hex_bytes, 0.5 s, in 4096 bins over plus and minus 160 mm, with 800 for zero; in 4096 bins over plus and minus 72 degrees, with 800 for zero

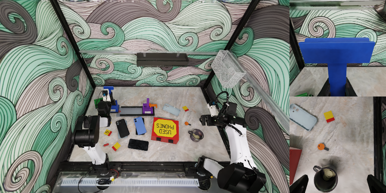R 428 704 384, -2 85 53, 100 -1 6, 93. L -263 693 598, -1 -3 100, 100 1 1, 22. Camera 894, 1 77 64, 100 -1 0

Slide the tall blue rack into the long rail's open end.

8008008008008008000007BC80A7F67FA7F17FEFFF
